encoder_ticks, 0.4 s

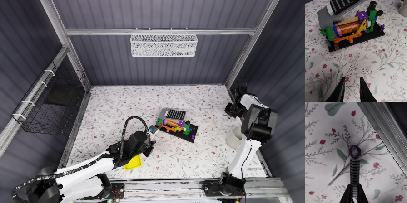R joints -21 122 93 -48 4 16, 424 -478 39, 17 -15 -97, -62 -78 1, 13. L joints -53 60 32 -10 -6 -4, 208 55 134, 55 -57 -61, -72 -70 0, 24. Camera -123 62 872, 63 -1 -78, -2 -100 0
1808,3437,3104,1501,2097,2235,13,1443,2728,2412,1938,1984,1997,24

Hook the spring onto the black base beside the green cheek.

1813,3417,3112,1492,2102,2247,0,1443,2728,2412,1938,1984,1997,24
